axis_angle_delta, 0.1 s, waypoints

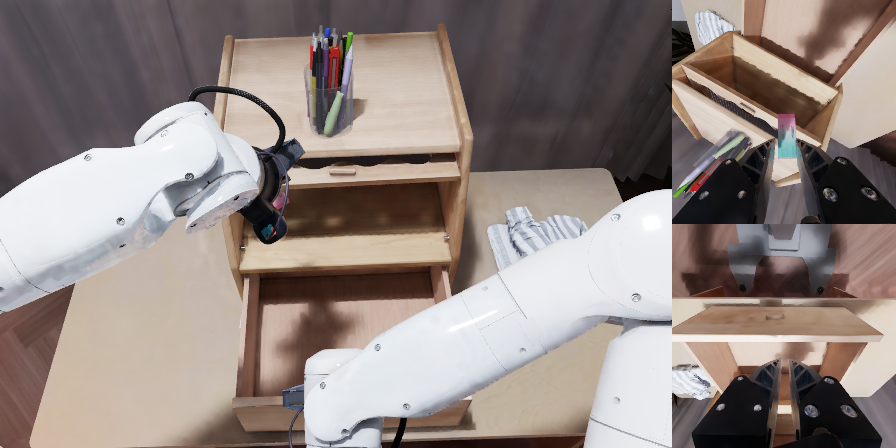R 273 12 218, 38 1 -93, -3 100 -1, 8. L 483 106 420, 58 -10 -80, -37 85 -38, 20. Camera 9 -3 983, 58 2 -81, 0 -100 -3

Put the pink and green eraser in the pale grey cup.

right position: -2.4 0.3 -4.8; rotation: 0.15 -0.88 0.46 1.0; gripper: 0.8
left position: 2.4 -2.0 4.1; rotation: 0.44 -0.57 -0.69 12.3; gripper: 0.0
